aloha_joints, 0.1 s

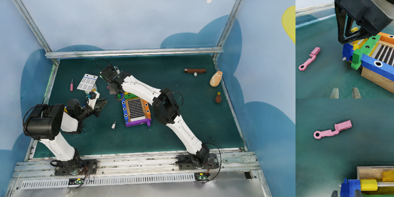R joints 50 140 131 -55 19 36, 412 99 104, 50 10 -86, 17 -99 -2, 18. L joints -2 98 17 63 42 12, 338 181 94, 68 -69 -24, -71 -71 0, 16. Camera -196 -40 946, 54 -3 -84, -5 -100 0
[-0.037, 1.717, 0.289, 1.103, 0.727, 0.210, 0.17, 0.876, 2.449, 2.278, -0.959, 0.323, 0.633, 0.20]

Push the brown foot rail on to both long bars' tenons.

[-0.037, 1.717, 0.289, 1.103, 0.727, 0.210, 0.16, 0.803, 2.416, 2.311, -1.031, 0.296, 0.581, 0.19]
